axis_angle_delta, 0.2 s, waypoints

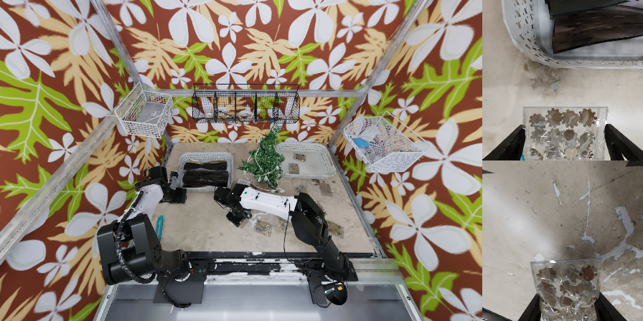R 206 73 41, 0 -3 -100, 78 -63 2, 52. L 297 386 80, 31 2 -95, 0 -100 -2, 75. Camera -47 67 800, 63 0 -78, 0 -100 0

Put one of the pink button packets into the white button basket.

right position: 1.3 -1.4 2.8; rotation: 0.89 0.36 0.29 1.0; gripper: 3.5
left position: -1.2 -1.4 1.8; rotation: -0.44 0.77 0.46 2.1; gripper: 3.5
